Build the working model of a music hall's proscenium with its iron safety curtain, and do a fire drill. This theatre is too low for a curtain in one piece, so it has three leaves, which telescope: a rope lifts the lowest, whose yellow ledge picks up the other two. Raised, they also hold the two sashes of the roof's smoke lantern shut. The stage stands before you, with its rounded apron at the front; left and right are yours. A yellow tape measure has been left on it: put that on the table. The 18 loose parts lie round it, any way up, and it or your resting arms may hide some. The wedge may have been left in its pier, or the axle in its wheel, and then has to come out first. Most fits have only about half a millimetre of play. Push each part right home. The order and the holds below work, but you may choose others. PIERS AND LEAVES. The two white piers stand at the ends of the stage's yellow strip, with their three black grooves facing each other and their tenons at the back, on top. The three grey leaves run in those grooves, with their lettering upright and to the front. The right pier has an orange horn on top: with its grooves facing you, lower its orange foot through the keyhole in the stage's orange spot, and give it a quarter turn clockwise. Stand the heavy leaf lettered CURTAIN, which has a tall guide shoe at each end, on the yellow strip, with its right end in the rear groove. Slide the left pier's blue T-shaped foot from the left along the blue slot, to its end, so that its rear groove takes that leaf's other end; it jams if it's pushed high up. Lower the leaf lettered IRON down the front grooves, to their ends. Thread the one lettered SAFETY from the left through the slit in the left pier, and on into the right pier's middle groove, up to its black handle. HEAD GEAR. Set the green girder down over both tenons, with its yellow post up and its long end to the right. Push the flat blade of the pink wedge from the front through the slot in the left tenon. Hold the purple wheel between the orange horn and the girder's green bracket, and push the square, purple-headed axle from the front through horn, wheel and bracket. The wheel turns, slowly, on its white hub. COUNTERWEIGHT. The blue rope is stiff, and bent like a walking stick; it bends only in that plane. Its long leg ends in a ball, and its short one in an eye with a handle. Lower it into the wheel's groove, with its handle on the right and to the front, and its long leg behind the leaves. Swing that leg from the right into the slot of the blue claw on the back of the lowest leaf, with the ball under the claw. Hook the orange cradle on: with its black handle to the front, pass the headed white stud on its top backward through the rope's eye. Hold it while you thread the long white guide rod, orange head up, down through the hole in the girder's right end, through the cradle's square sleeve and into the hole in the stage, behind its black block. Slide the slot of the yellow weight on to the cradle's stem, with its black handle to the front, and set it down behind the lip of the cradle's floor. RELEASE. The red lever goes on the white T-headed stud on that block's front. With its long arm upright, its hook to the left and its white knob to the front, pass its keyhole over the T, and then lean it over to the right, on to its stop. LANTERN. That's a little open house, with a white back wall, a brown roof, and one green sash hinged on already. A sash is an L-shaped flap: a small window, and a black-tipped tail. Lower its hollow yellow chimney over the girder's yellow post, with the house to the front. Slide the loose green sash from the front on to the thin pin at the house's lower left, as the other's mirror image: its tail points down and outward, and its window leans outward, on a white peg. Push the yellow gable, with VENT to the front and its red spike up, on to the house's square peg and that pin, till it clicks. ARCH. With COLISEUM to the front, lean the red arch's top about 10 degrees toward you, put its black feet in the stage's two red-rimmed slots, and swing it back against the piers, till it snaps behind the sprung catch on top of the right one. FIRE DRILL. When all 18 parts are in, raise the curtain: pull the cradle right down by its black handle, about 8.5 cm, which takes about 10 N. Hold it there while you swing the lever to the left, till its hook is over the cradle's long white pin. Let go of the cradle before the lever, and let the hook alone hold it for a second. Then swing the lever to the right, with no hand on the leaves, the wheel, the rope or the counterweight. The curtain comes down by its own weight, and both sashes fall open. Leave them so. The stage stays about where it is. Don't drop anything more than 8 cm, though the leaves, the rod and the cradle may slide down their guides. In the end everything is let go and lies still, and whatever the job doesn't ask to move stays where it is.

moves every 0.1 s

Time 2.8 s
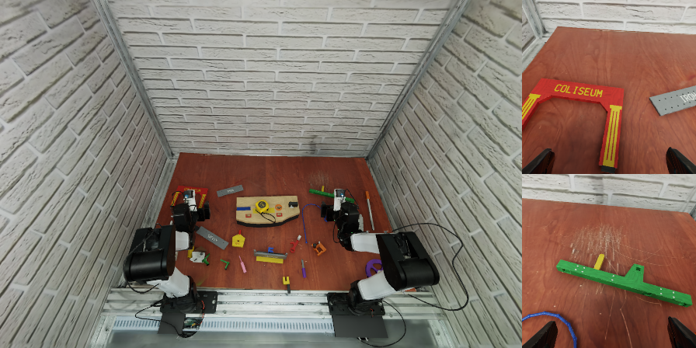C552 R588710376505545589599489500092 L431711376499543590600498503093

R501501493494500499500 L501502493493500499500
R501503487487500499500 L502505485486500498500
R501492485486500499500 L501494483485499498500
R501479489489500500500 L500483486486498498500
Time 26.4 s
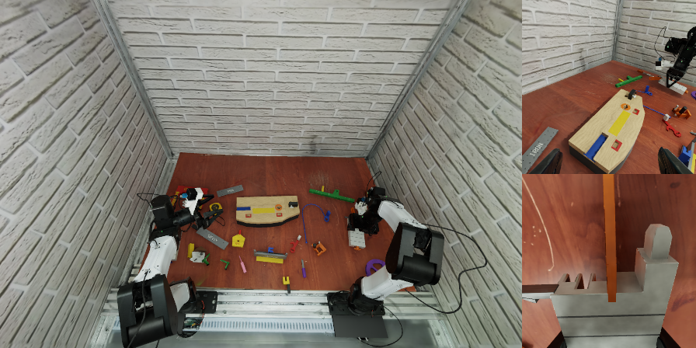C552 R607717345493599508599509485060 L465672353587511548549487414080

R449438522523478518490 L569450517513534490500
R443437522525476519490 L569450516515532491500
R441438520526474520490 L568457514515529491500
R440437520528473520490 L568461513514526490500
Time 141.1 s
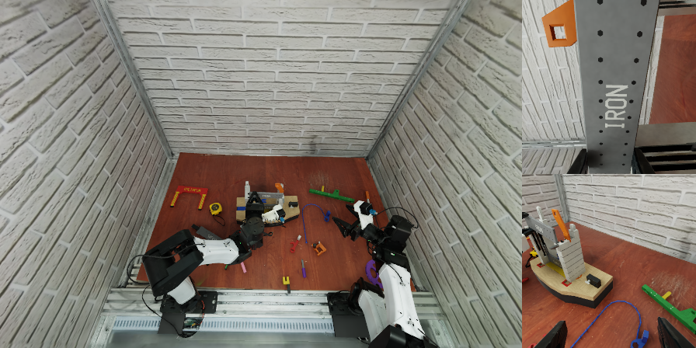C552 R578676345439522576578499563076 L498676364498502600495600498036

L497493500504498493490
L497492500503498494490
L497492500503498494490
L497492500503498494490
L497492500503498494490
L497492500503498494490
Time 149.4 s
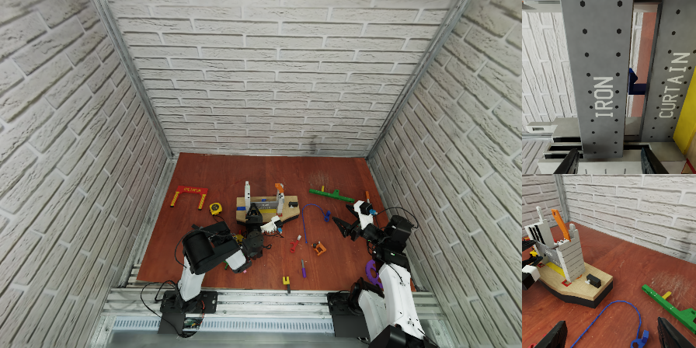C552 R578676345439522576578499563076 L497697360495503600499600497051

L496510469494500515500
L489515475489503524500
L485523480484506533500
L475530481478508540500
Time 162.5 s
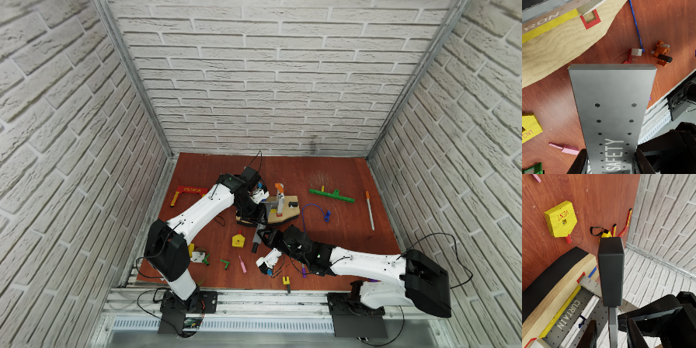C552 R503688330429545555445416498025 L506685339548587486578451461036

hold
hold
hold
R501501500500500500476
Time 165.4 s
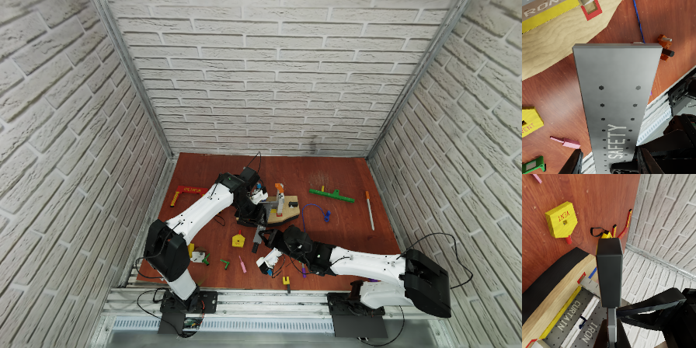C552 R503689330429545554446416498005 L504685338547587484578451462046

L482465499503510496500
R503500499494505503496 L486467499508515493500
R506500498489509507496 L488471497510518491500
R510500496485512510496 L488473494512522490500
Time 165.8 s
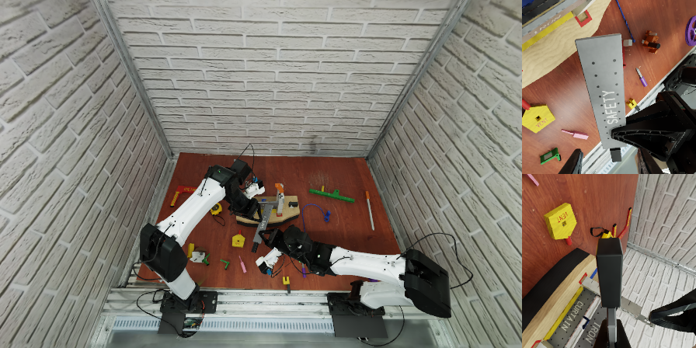C552 R503689330429545555449414504005 L499675338550585484570449449046

R513499494482514512496 L488473494513524488500
R514496492481515514496 L487470493517527487485
R515495491479516516496 L487468492521530485485
R517495491476517519496 L488465491526532485492
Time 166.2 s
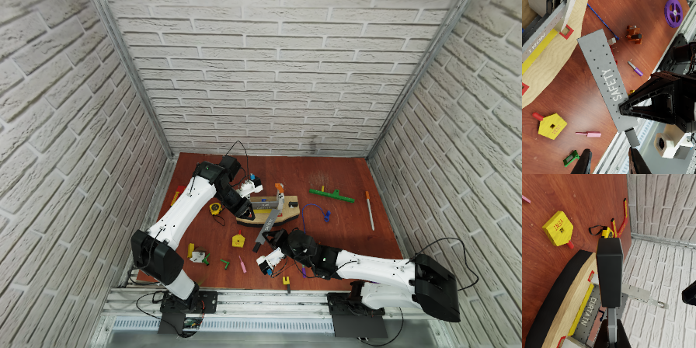C552 R506688329430544557461410521005 L495669337556582485553451431031

R518496490474519521496 L488463490529534484500
R517491491473519525496 L490463490531534485500
R516487491472519528496 L492464490533534486500
R513479495474517531496 L494466491534533488500
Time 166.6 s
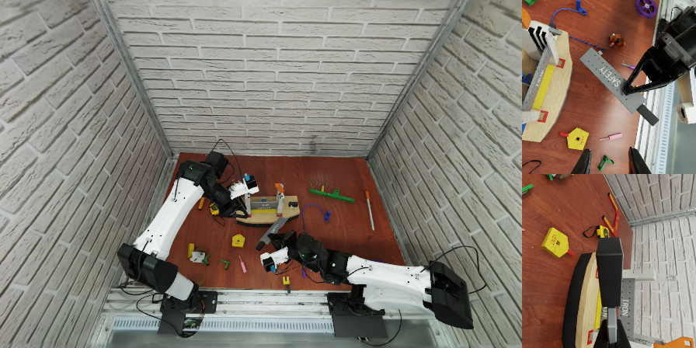C552 R512684325430540559491413548005 L491658335564577491518474405031

R509473498476515533496 L496466491535532489500
R503467504480511532496 L497467491535531490500
R498462508484509532496 L497468491535530491500
R494460512487506529496 L498471490533528492500
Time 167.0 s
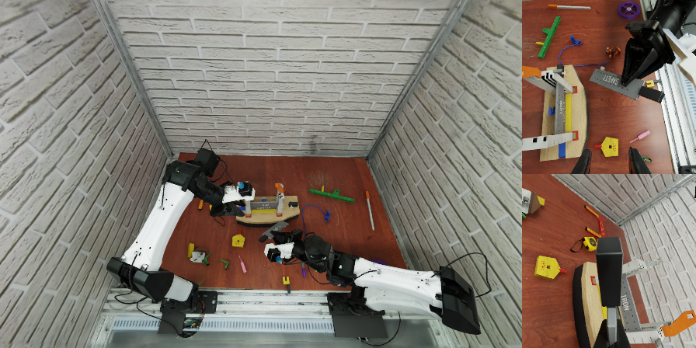C552 R513678325427531561517422561005 L490650332568573497492503400031

R492458514490504527496 L498473490531526493500
R489457515492502525496 L499476490528523494500
R485456516494501523496 L500477490525521495500
R485461516495500519496 L501480490523519495500
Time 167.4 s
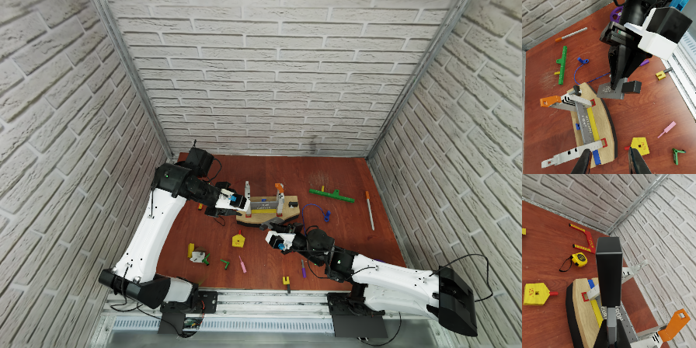C552 R511670330425522562535433566005 L489643329572569502471533410031

R486466516496500516496 L502481490521518496500
R489472514497500512496 L503484491519517496500
R491476511498500510496 L504484493518516496500
R493480507499500508496 L506485497516513496500
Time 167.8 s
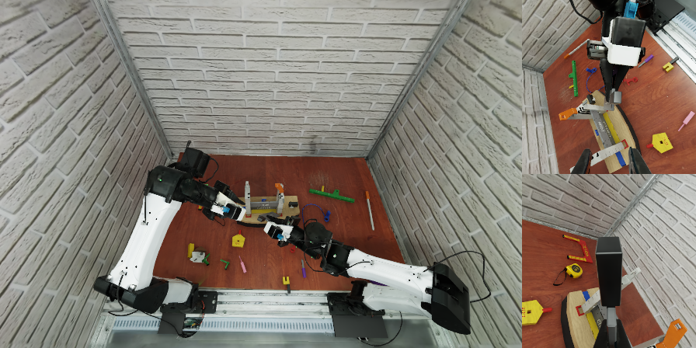C552 R508666334424517563542439567005 L488639327575566505458552426031

R495482504499500507496 L507484501515509496500
R496484503500500506496 L513492502510506497500
R496484503500500505496 L518500501506503497500
R496484503500500505496 L519508499501502498500
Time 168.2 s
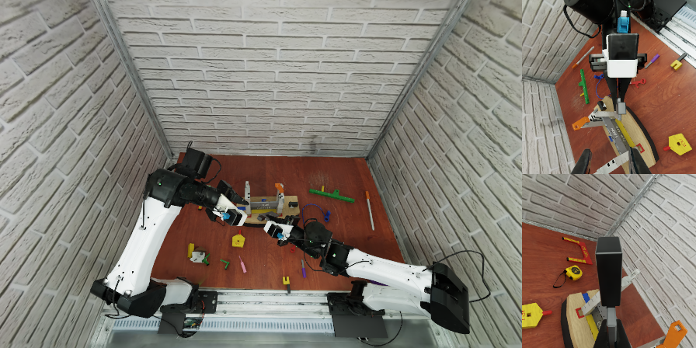C552 R508665335424516562543440567005 L491637326577564506455561434031

R496485503500500505496 L516515499497501500500
R497487502500500504496 L510511504
R499493501 L506507506
R500497501 L502503507
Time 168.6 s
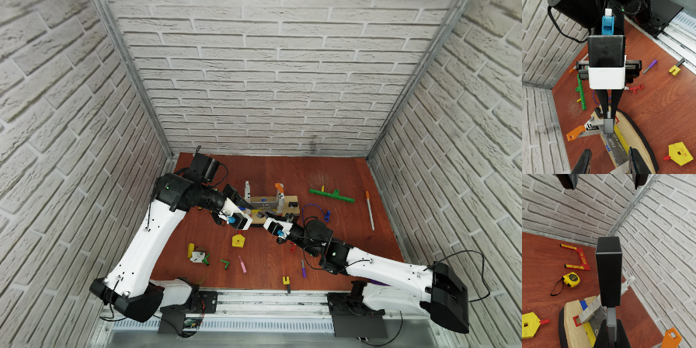C552 R507661335423513562545441567005 L495640324577563503454560434031

L501502506
L501503505
L501503505
L501503504
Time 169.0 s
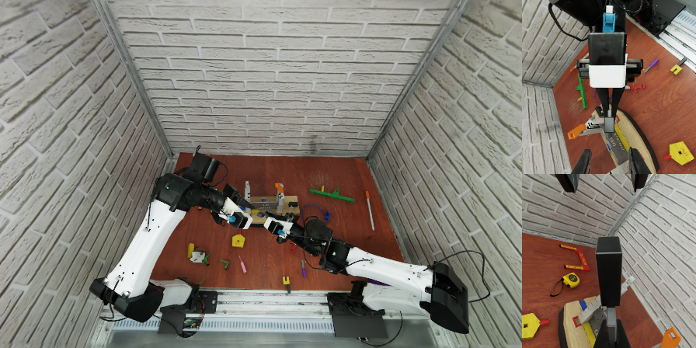C552 R507661335423512563545442567005 L495640325577563504454560434031

L501503503
L501502503
L501502502
hold
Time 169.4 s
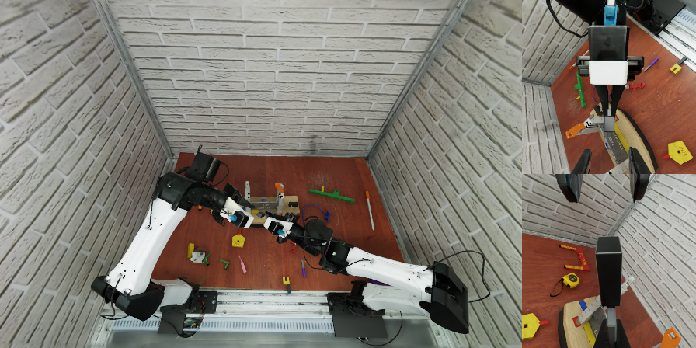C552 R507661335423512563545442567005 L495641326577564504454559433031

hold
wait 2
L506502500501500500500
L512505500501499501500
L513508501
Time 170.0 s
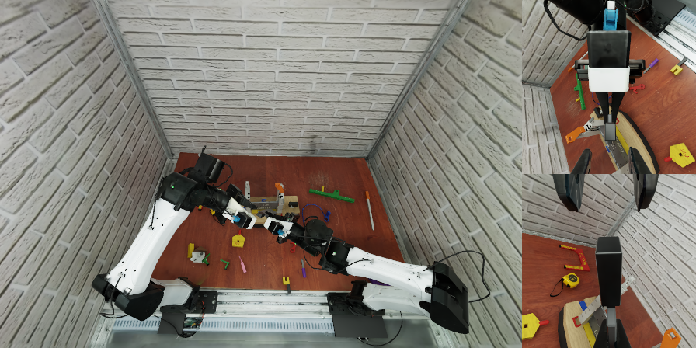C552 R507661335423512563545442567005 L498642325576565503453558434031

L511509502
L508508504502497500500
L507505503502498500500
L505502502
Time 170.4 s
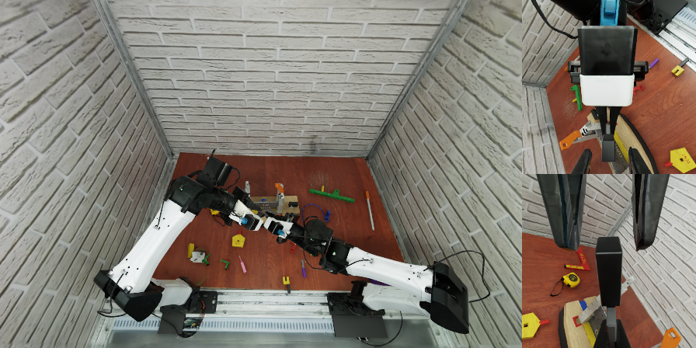C552 R507661335423513563545442568005 L501646326575566503453557433031

L505501502
L505503502
L504504501
L504503501
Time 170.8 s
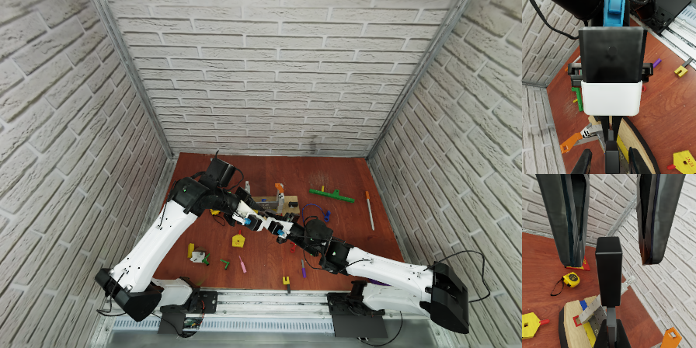C552 R507661335423513563545442568005 L503647326575566504453558433031

L503503501
L502501500
hold
hold
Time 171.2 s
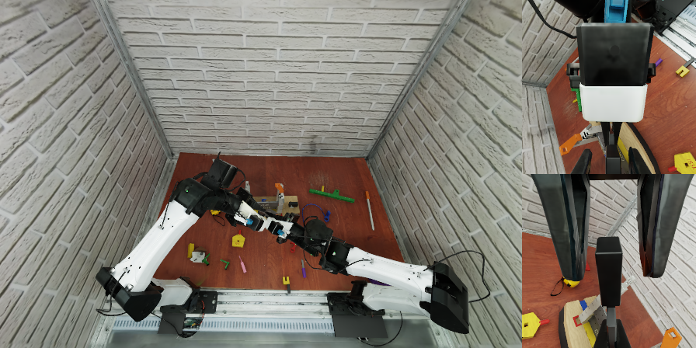C552 R507661335423513563545442568005 L504647326575566504453558433031

hold
hold
hold
hold
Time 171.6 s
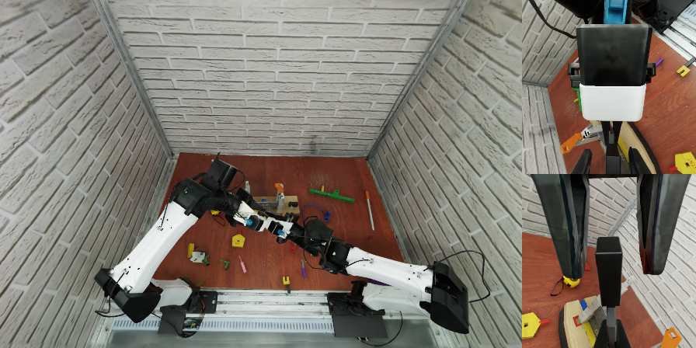C552 R507661335423513563545442568005 L504647326576565505454558433031

hold
hold
hold
hold
L500501500500500500469
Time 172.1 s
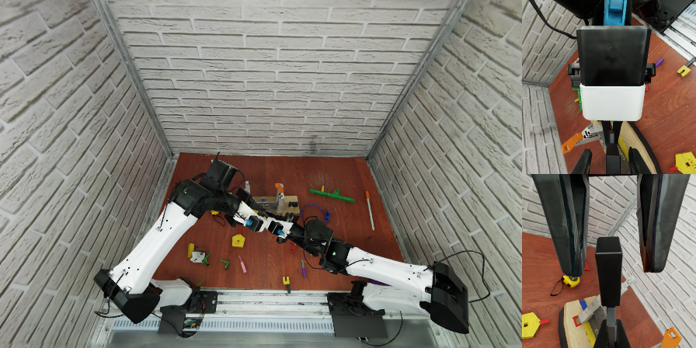C552 R507661336423513563545442567005 L504647326576565505454559433021

L500500500500500500469
L500500500500500499488
L500500500500500499490
L500500500500500499490
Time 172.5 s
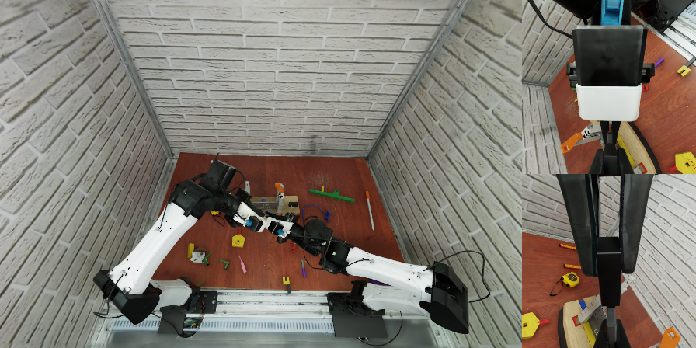C552 R507661336423513563545442567005 L503647326576565505454559433011

L501499500500500500490
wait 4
R499501500500500500514
R500501500500500500510
R500501500500500500507
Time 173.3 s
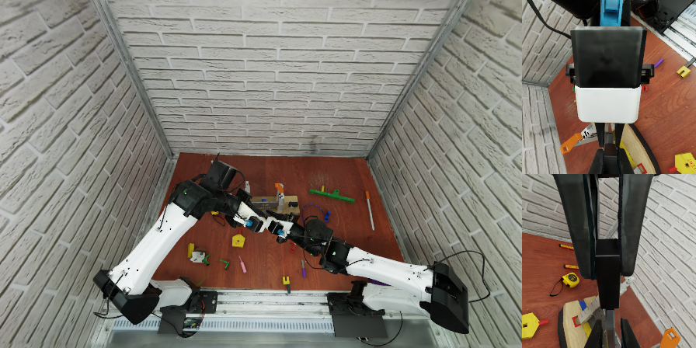C552 R507661336423513563545442567015 L504647326576565505454559433011

hold
hold
hold
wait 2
R500502500
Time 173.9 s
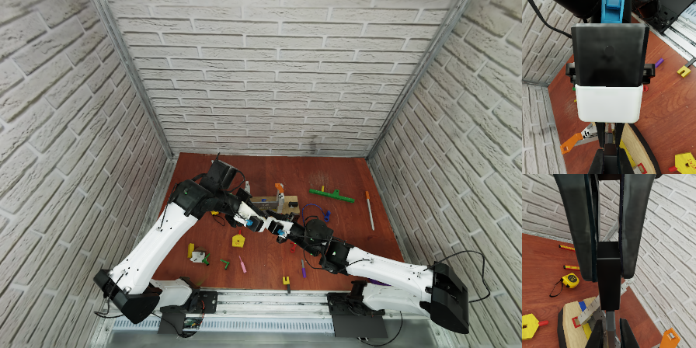C552 R507661336423512563545442567014 L504647326576565505454559433011

R500502500
R500502500
R500502500
R500502500
R501502501
R501502501
R501502501
hold
R500502500
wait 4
R510507493498500497500
R519512486497501494500
R525512476496498495500
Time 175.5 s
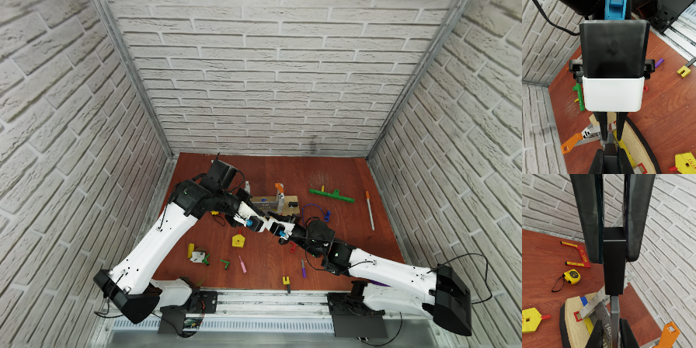C552 R509662335423514563545441568014 L504647326576565505454559433011

R526509468495494496500
R528512470492489499500 L497502500494497500490
R531517473488485500500 L493505501487493500490
R542524484484486503500 L492506502483491501490
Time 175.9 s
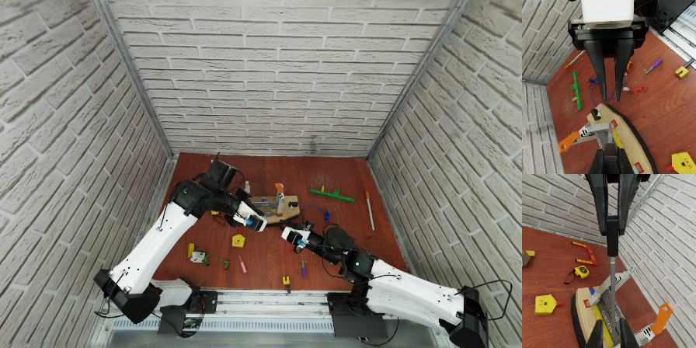C552 R521662327419515557541445573014 L503648326575566505455556430011

R551526492481488505500 L491506503481489500490
R556526500479494507500 L493505503481489500490
R555525503478497508500 L493505502482489499490
R553524506477500510500 L493504502481488499490
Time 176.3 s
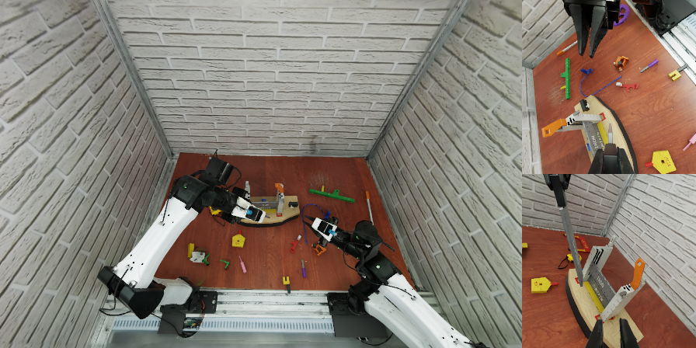C552 R541665332421515560549456575014 L500650329573568504462545419011

R553523508476503513500 L492505502481488499490
R553525510475506515500 L491506503479486499490
R553523511476507517500 L490507503476484499490
R548522512478509516500 L486510505471478500490
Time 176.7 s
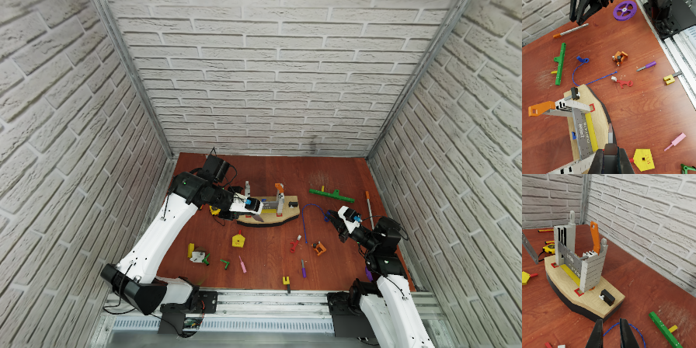C552 R566671342433518572569480569014 L496652332571570503476529407011

R544521512481510514500 L482513507467473500490
R529514507486507511500 L479515509465469500490
R519508503491504509500 L478518510464468500490
R507501499495500506500 L477521509463467500490
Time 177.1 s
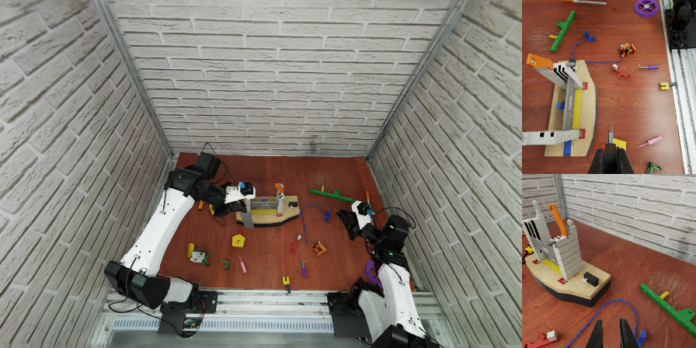C552 R577677346440523576578496563014 L490655337569573505501506400011

R501498497497499504500 L477524508462467500490
R496496496499497503500 L477526506462466500490
R496495496499498503500 L477527505462466500490
R496495496499498503500 L476528505462466500490
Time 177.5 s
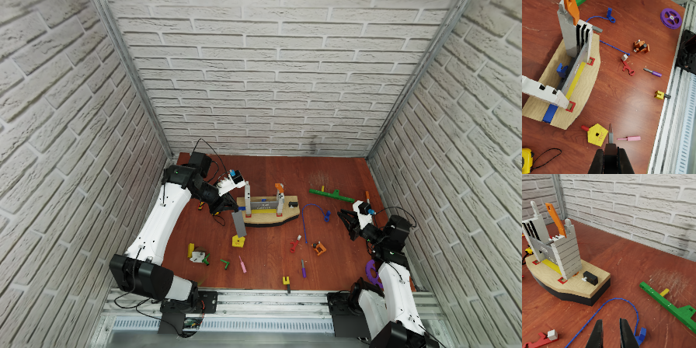C552 R578678346440523576578498562014 L482660342566575506534477409011

R497496497499498503500 L476528505463466500490
R497496497 L475528505462465499490
R498497498 L475528504462465499490
R500497499 L475528503462465499490
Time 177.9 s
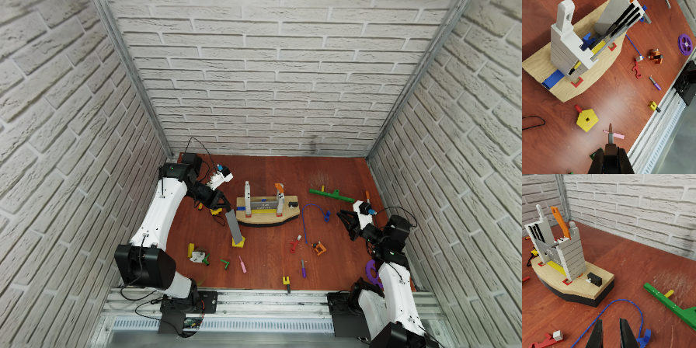C552 R577677345438522575577500564014 L474667348564577505561454436011

L475528502462465498490
L475528501462465498490
L475527501462464497490
L476527501462464497490
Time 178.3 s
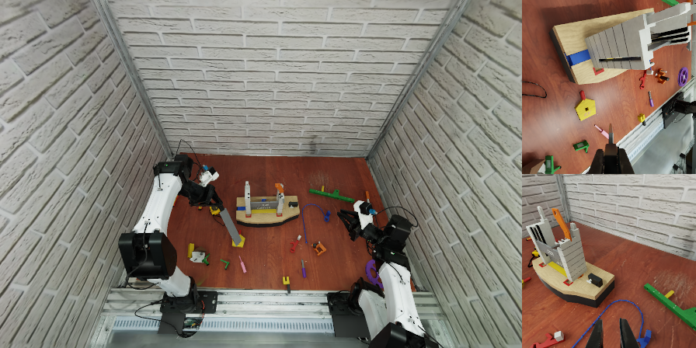C552 R577677345438522575577501564014 L464674354563578504577439481011

L476527500462464496490
L476527499461464495490
L476527499461464495490
L477526498461464493490
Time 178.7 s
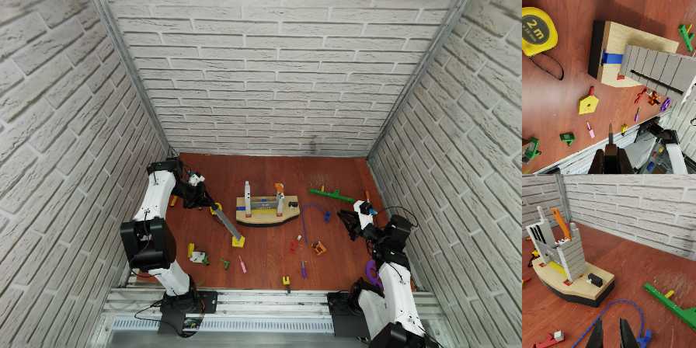C552 R578677345438522575577501564014 L455682358563577503574438526011

L478525498461464493490
L479523499461464492490
L481521499462464491490
L482519500463465489490
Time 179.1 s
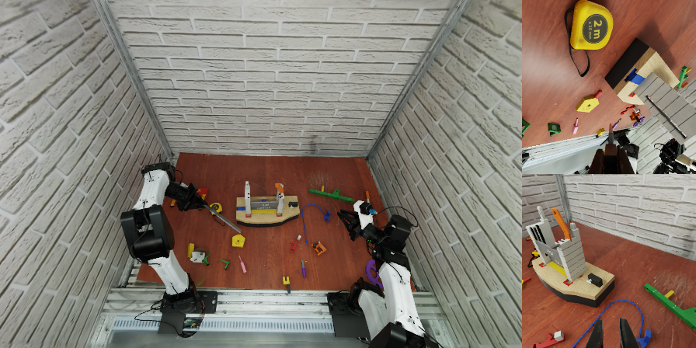C552 R578677345438522575577501564014 L446690360565576501556451567011

L483516502464465488490
L485513502467468488490
L488511501469470487490
L492509499471473488490
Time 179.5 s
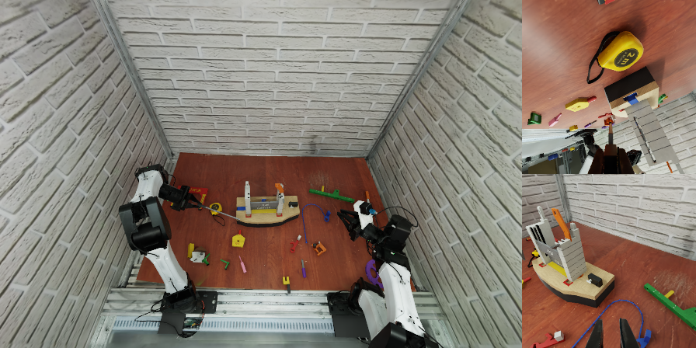C552 R578677345438522575577501564014 L438696364569572503530468590011

L494508498472475488490
L496508498474477489490
L497509498476479489490
L499508499478481489490
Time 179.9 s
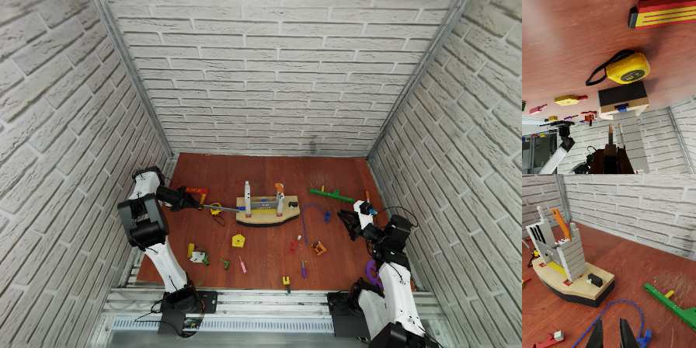C552 R578677345438522575577501564014 L435700365572569504510484598011

L501507501481482488490
L508504499484486489490
L514502497487490490490
L520501493489494491490
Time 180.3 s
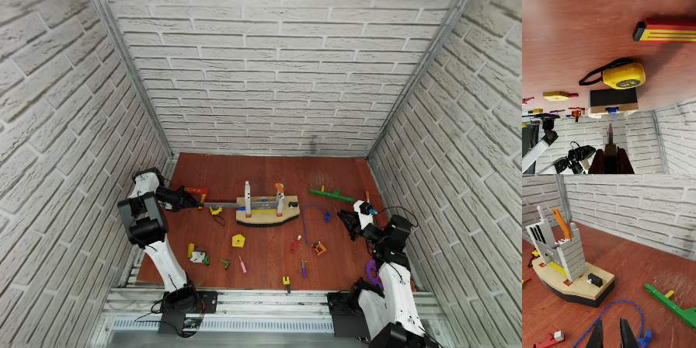C552 R578677345438522575577501564014 L435702367575566507498491600011

L525501490490497492490
L522501488491498493490
L517498489492498494490
L510496489493497494490
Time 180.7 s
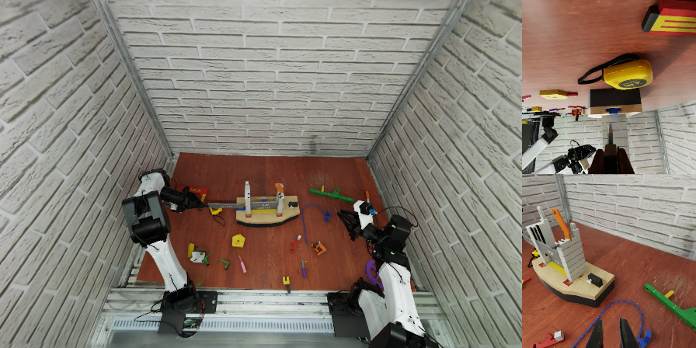C552 R578677345438522575577501564014 L439704367575566505500493600011

L508495489493496494490
L508495488493497494490
L508494488493497494490
L506494490494497495490
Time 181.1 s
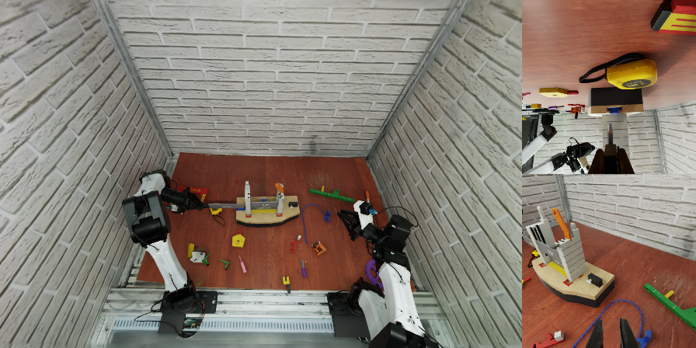C552 R578677345438522575577501564014 L440704366577564504498495600011

L504493492495498496490
L503494494497499498490
L501496496
L500498498
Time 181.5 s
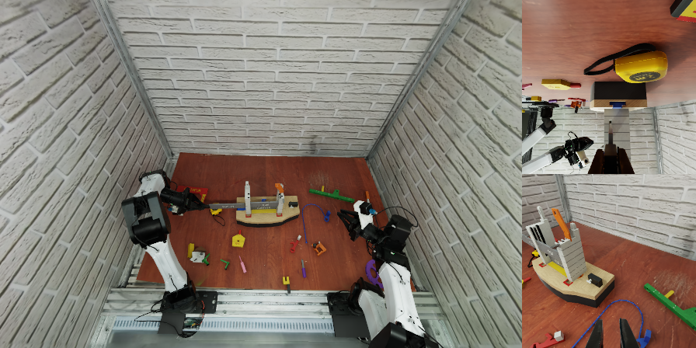C552 R578677345438522575577501564014 L441702364578562503497499600011

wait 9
L501502501
L503502501500500499490
L504502501
L505502501
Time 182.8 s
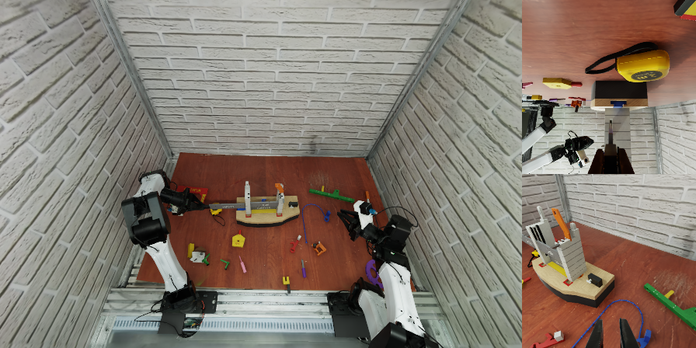C552 R578677345438522575577501564014 L441702364579562503497500600011

L505501501
L505501502
L507500503
L508500503
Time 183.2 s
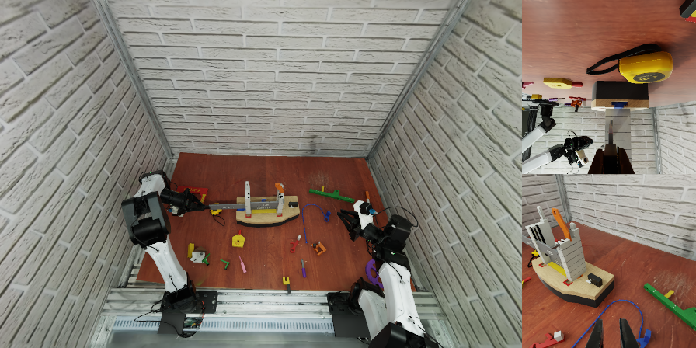C552 R578677345438522575577501564014 L441702364579562503496501600011

L507500503
L506499503
L505498503
L505498503
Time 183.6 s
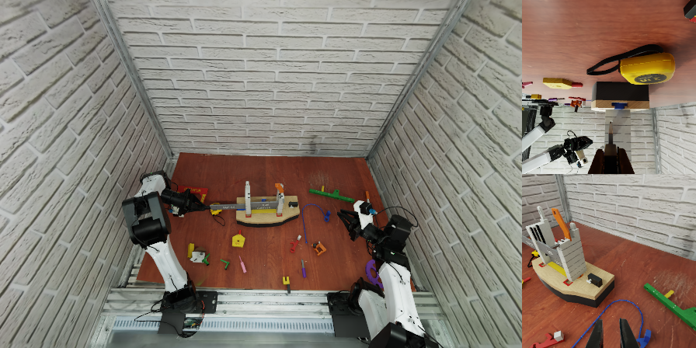C552 R578677345438522575577501564014 L442703364579561502496502600011

L505498503
L505498503
L504498503
L503498502
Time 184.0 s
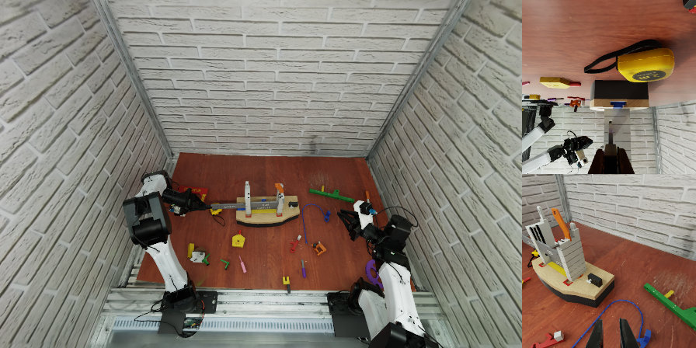C552 R578677345438522575577501564014 L443703364579561503496500600011

hold
hold
hold
L510500501
L521500501
